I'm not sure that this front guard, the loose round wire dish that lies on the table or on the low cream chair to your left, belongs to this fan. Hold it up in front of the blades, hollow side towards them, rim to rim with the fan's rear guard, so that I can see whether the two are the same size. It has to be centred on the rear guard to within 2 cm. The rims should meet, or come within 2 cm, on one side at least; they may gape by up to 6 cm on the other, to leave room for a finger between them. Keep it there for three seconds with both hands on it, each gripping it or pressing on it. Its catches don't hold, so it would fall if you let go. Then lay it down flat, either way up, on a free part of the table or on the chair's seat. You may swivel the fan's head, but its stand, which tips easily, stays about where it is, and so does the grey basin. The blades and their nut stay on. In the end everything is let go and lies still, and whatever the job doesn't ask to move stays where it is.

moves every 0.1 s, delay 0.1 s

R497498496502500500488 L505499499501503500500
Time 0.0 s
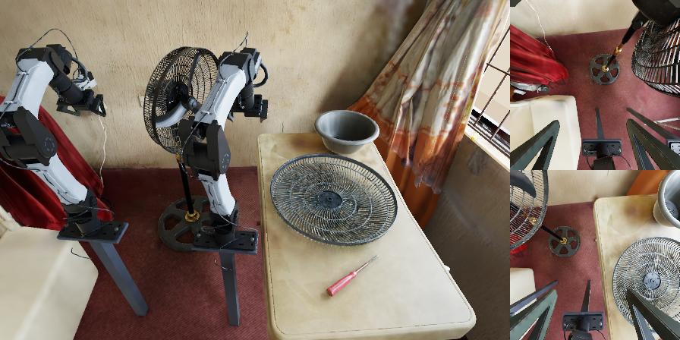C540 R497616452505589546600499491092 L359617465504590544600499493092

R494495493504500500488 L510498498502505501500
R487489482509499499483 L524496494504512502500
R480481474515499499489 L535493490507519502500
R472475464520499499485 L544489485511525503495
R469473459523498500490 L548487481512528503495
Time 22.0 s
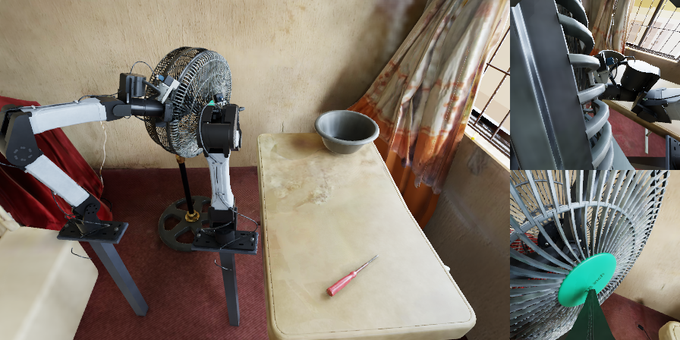C540 R460634502450503587587499550000 L444616469581534548554490416021

R502504506
R502504506
R502504506
R502504506
R501503504
R501501502
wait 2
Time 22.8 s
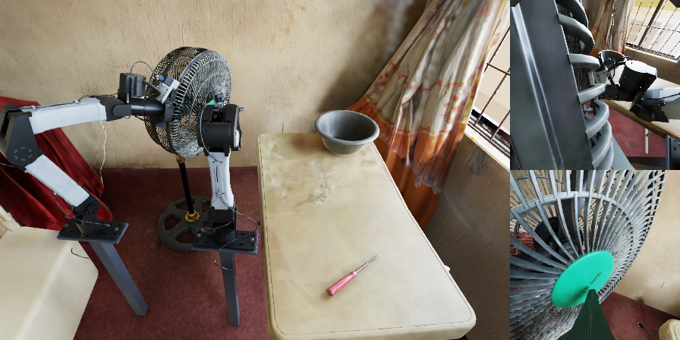C540 R460635503451503587587501549000 L444616469581534548554490416021

hold
R495499503
R491498504
R492499504
R493500503 L501500499499501499490
R492501503 L502500497
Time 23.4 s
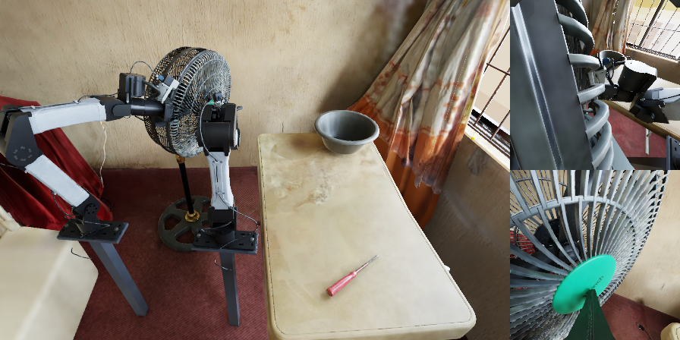C540 R459634504452503588588500548000 L443615470581534548554490417021

R489500503 L503501496499503499490
R490501503 L504501496498503499490
R492502501 L506501492498506498490
R494502500 L509501489497508498490
R494502499 L509501488497508498490
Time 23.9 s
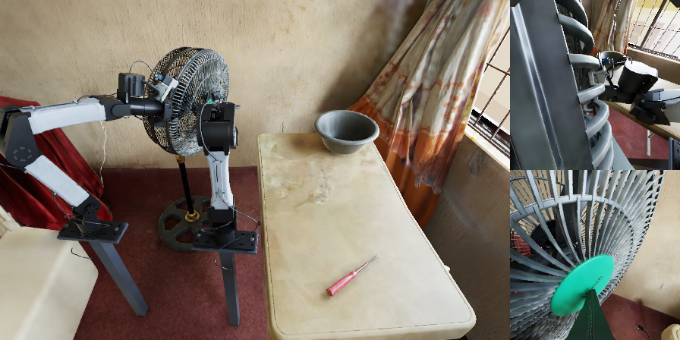C540 R458634505453502588588500547000 L443615470580533550555490417021

R494502499 L509501488497508498490
R494502499 L509501489497507498490
R493502499499497500500 L509501489497507498490
R494502499 L509501489497507498490
R494502499 L509501489497507498490
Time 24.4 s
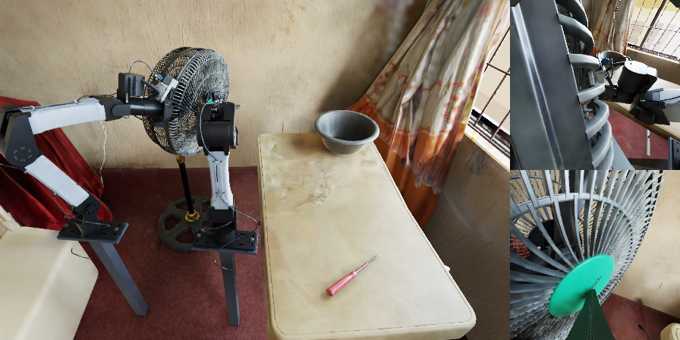C540 R458634506454503589589500546000 L443615470580533549555490417021

R494502499 L509501489497507498490
R494502499 L507501490497507498490
R494502498 L507501490497507498490
R494502498 L508501490497506498490
R494502498 L508501490497506498490
R494502498 L508501490497506499490
R494502498 L508501490498506499490
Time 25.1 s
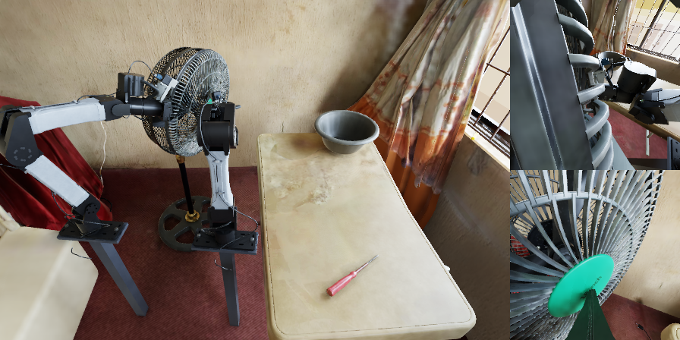C540 R458634506454503589589501546000 L442615470581533549555489417021

R494502498 L508501490498506499490
R494502498 L508501490498506499490
R495502498 L508501490498506499490
R495501498 L508501490498506499490
R495501498 L508501490498506499490
R495501498 L508501490498506499490
R495501498 L508501490498506499490
R495501498 L508501491498506499490
R495501498 L508501491498506499490
R495501498 L508501491498506499490
R495501498 L508500491498506499490
R495501498 L508501491498506499490
R495501498 L508501491498506499490
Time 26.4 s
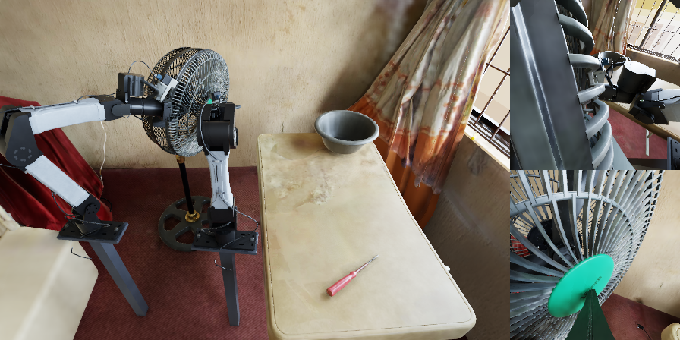C540 R458634506454503589589501546000 L442615470581533549555489417021

R495501498 L508501491498506499490
R495501498 L508501491498506499490
R495501498 L508500491498506499490
R495501498 L508501491498506499490
R495501498 L508501491498506499490
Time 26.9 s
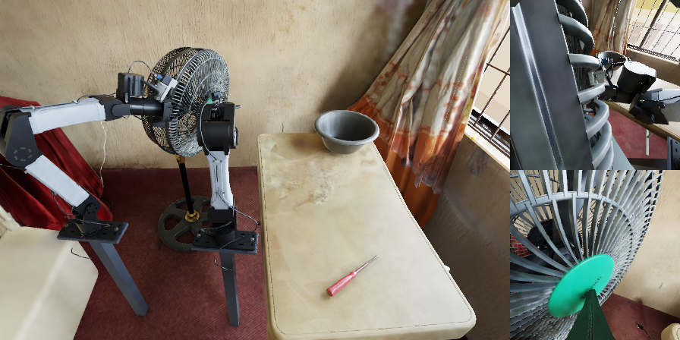C540 R458634506454503589589501546000 L442615470581533549555489417021

R495501498 L508500491498506499490
R495501498 L508501491498506499490
R495501498 L508500491498506499490
R495501498 L508501491498506499490
R495501498 L508500491498506499490
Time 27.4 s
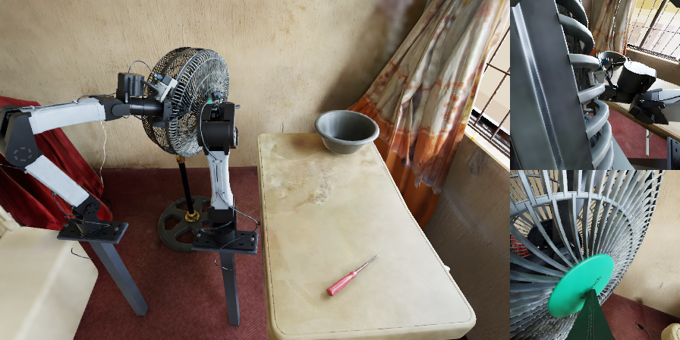C540 R458634506454503589589501546000 L442615470581533549555489417021

R495501498 L508500491498506499490
R495501498 L508500491498506499490
R495501498 L508500491498506499490
R495501498 L508501491498506499490
R495501498 L508501491498506499490
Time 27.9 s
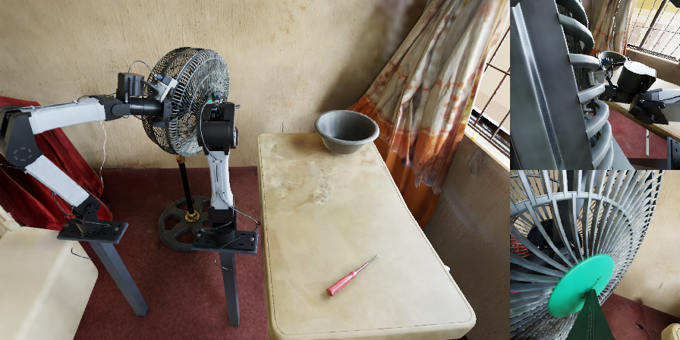C540 R458634506454503589589501546000 L442615470581533549555489417021

R495501498 L508500491498506499490
R495501498 L508501491498506499490
R495501498 L508500491498506499490
R495501498 L508500491498506499490
R495501498 L508500491498506499490
